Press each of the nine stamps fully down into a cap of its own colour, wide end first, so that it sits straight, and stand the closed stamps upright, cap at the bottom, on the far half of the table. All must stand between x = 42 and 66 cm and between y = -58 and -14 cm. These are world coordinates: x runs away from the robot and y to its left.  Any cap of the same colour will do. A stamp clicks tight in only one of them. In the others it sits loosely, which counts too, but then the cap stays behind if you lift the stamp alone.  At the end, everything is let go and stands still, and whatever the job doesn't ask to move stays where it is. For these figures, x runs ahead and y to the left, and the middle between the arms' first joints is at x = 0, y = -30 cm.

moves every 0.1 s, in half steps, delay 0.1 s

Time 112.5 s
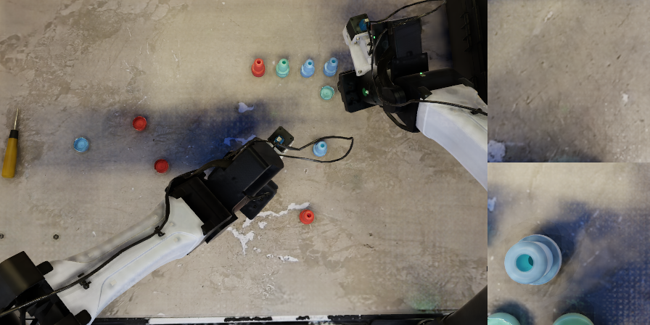C578 R552679325486590541595501531039 L509684282532588536574501432043

R501502498497500500469
R501502498497500500483
R501500498499500502493
R501500498500500500493
R501500498498500499493
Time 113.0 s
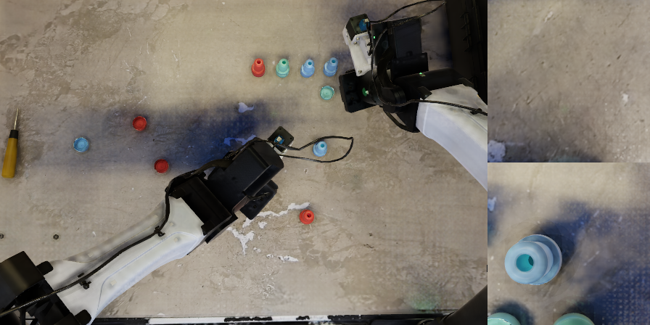C578 R552679325486590541595501531016 L509684282532588536574501432043

R501472498
R501442498
R493400499494498498490
R485360503493498496490
R462370492490498497490
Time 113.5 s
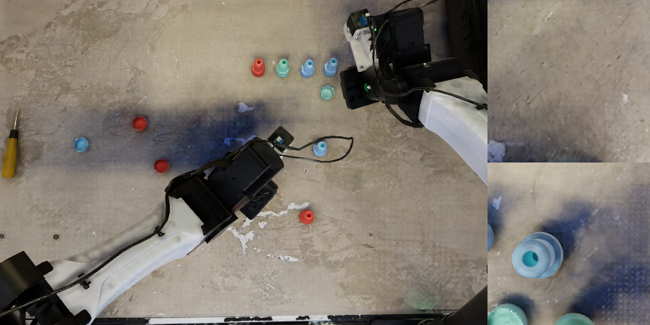C578 R551673325487592538595501531017 L509684282532588536574501432043

R449404470485498496490
R465458455481500494490
R477494462481500494490
R486508483484504494490
R494522495487504494490
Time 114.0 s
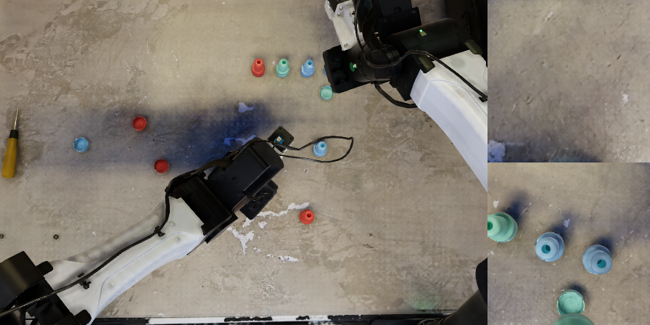C578 R541659324487593533594502534017 L509684282532588536574501432043

R500528497491504495490
R502530491493502496490
R504520493494500498490
R504520495
R504522495
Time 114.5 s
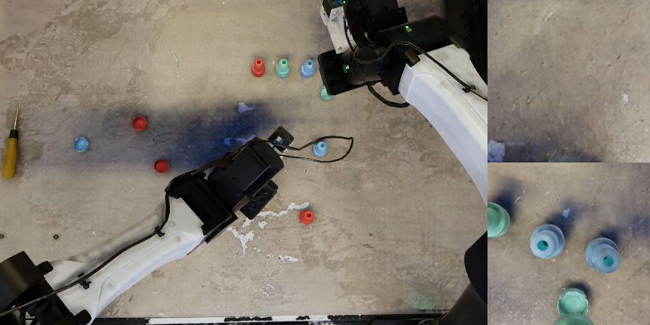C578 R541664323489595528595501532017 L509684282532588536574501432043

R504522495497500497490
R503522497
R501518498497500497490
R503518497
R501512498
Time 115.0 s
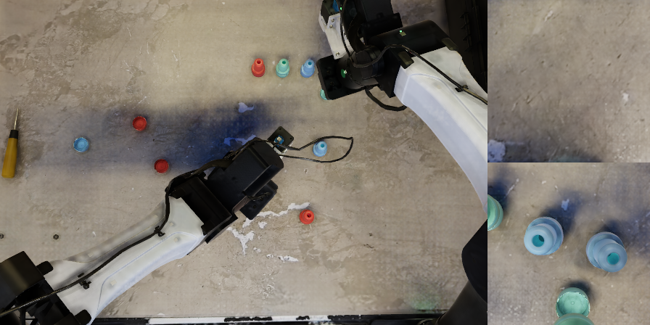C578 R541668322490596526595501532016 L508684282532588536574501432043

R501508498
hold
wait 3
R500512500
R499520502
R499526502
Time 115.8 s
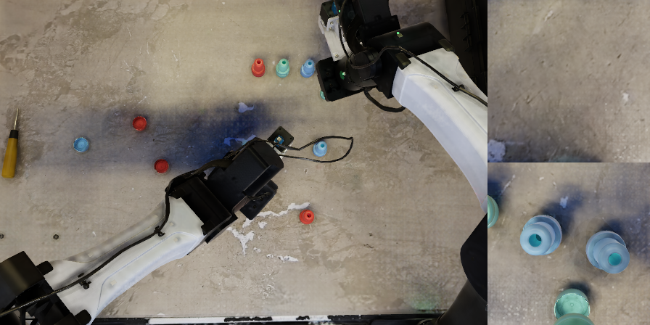C578 R542670322491596525595501532016 L508684282532588536574501432043

R500528500
R501524498497500500490
R501522496
R501520496
R504522493497500500490
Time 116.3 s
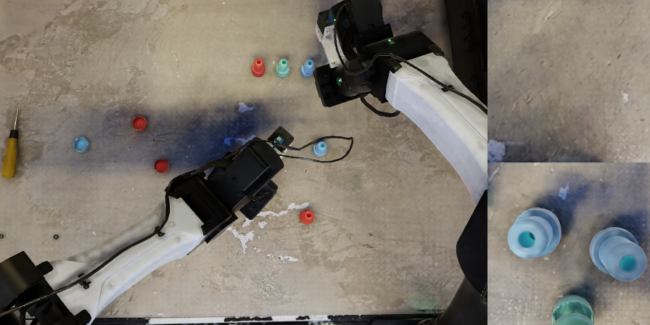C578 R542676321491597523595501532016 L508684282532588536574501432043

R503520497
R503524497
R500524500
R500526503500500500490
R498524506502500501490
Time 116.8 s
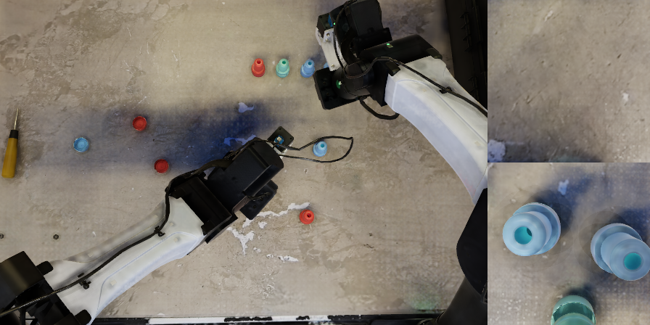C578 R542676321491597523595501532016 L508684282532588536574501432043

R498524509
R497524513506500502490
R494522516507500504490
R497518513
R498516509503500503490
R498516506506500502490
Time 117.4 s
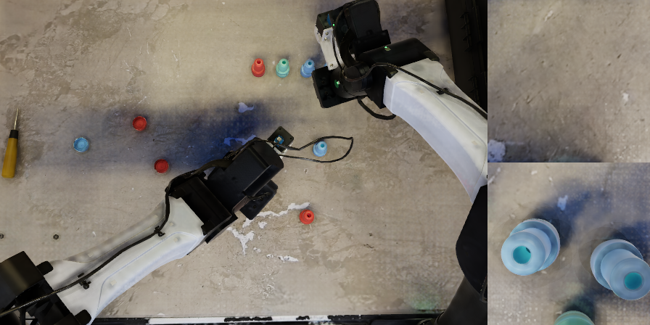C578 R541677323491596527595500532016 L508684282532588536574501432043

R499516504509500505490
R499520502509500505490
R501524498509500505490
R505532488507500504490
R507540480507500504490
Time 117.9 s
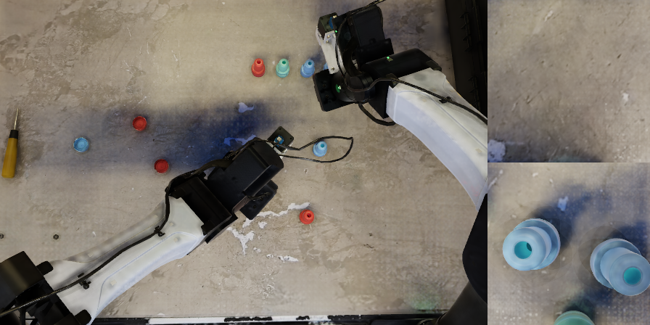C578 R541678322489594532595500532016 L508684282532588536574501432043

R510548469499500502490
R512554461491500498490
R516560453484500497490
R517562452483500496490
R518566447477500493490
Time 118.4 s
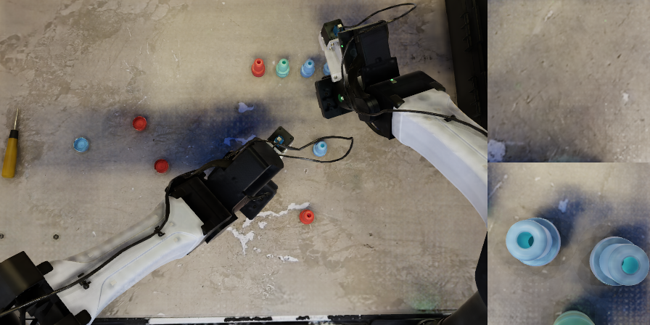C578 R542678322486590540595500532016 L508684282532588536574501432043

R519570443472500492490
R520574439468500491490
R521578434468500491490
R524582431467500490490
R525584427464500490490
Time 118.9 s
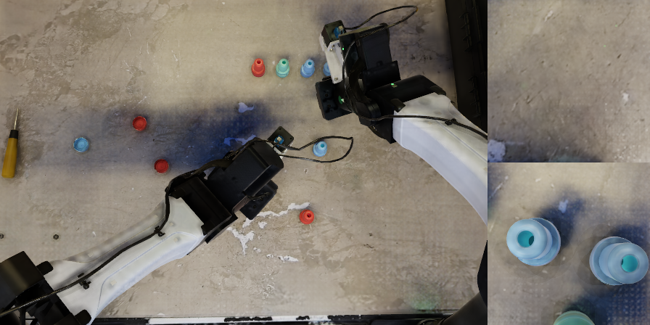C578 R542678321485590542595500532016 L508684282532588536574501432043

R524584428464500490490
R524584428464500490490
R525584430463500487490
R525584430463500487490
R525584430462500489490
R524584428464500490490
R524584428462500489490
R524584428462500489490
R518562447472500492490 L500502500500500500473
R511538465481500494490 L500500500500500500473
R506518481490500497490 L500500500500500500486
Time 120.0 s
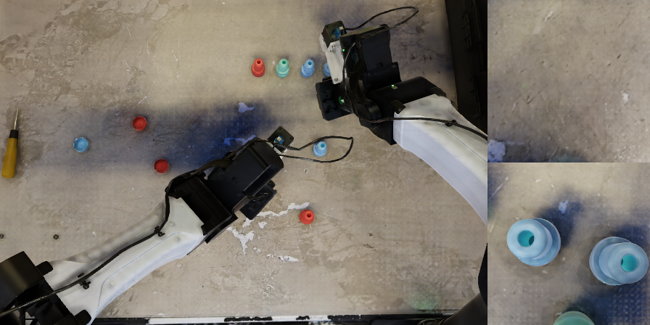C578 R542678321485589542595500532016 L508684282532588536574501432028

R501496498498500499490 L500500500500500500492
R501498496498500499514 L500500500500500500492
R501498496497500500512 L500500500500500500492
R501500496497500500510
R501500496
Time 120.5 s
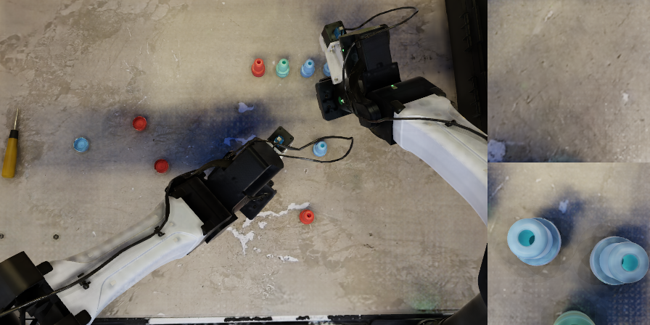C578 R542678321485589542595500532028 L508684282532588536574501432025

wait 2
R501472496
R502446494
R510412479500494500512 L500472500
R516378472503490503512 L500444500
R525384455506486502507 L509424521
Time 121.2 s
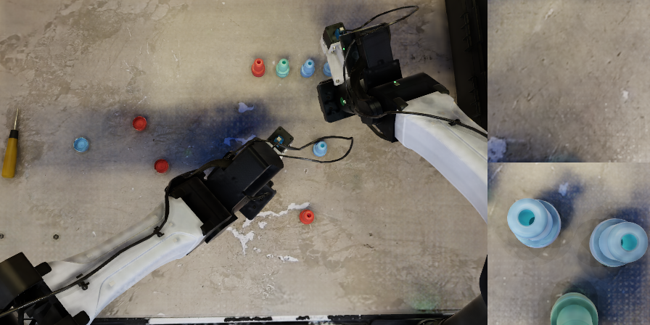C578 R543675318487592538595500533036 L508683282532588535574501432025

R530406446506482502500 L515420541
R532444446503484503500 L512442542
R532476441496484502500 L510480547495500506490
R525486448497484503500 L513518550489502509490
R520480454500484503500 L519540561488502511490
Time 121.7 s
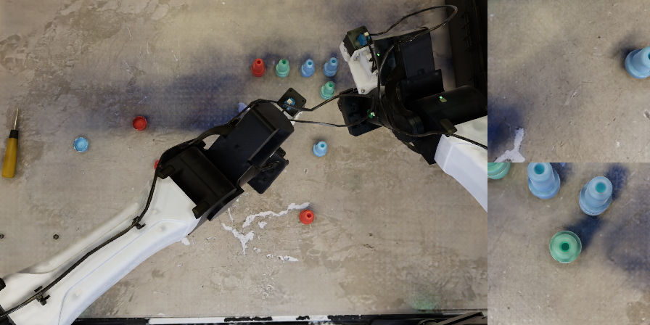C578 R548664309484591538592500538040 L513664293535584541575501434025

R517474462505484504500 L523550566487504512490
R513472466506486505500 L524546568488504511490
R512476471505488504500 L527538564489504509490
R508484478505490504500 L528534563490504505490
R504490485505492504500 L528534563490504505490
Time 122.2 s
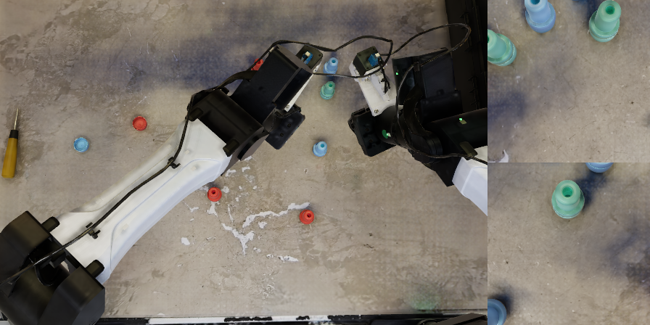C578 R552664302482592536590501543040 L518665309533585540576501435025

R503494490506492505500 L527536557490504505490
R501492498509494505500 L530546549492504506490
R499490504510494506500 L530558539492504506490
R497482510512494505500 L532566527493504505490
R495476512512494505500 L531568519496504502490
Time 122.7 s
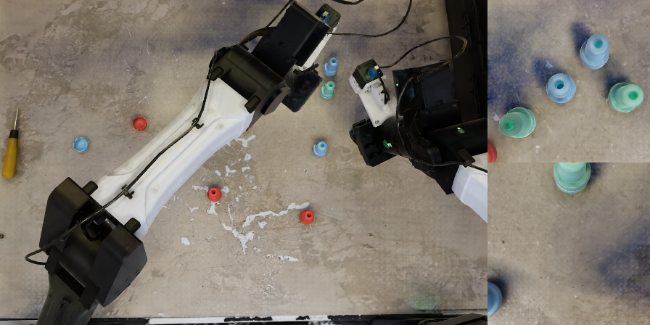C578 R553669299482593533590501544040 L525664323535584542576501435025

R495474512512496505500 L526578504492504504490
R497474510510496506500 L528580498492504504490
R496476507509496505500 L531578495492504504490
R498476506509496505500 L526572494492504504490
R498476506509496505500 L526566491492504504490
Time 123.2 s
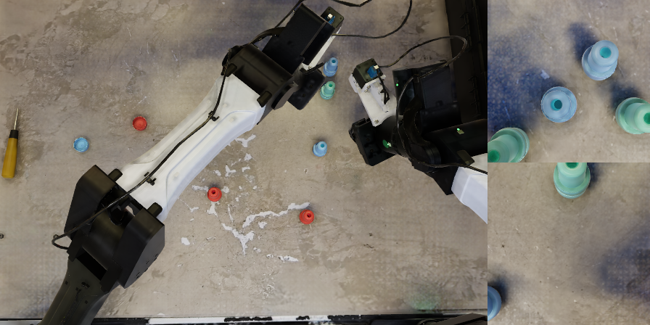C578 R553669299482592534590501544040 L527671326533585540576501435025

R498476506509496505500 L525560489492502504490
R498476506509496505500 L522558487492502504490
R498476506509496505500 L517562486490502505490
R498476506509496505500 L514566483490502505490
R498476506507496504500 L513568485490500505490
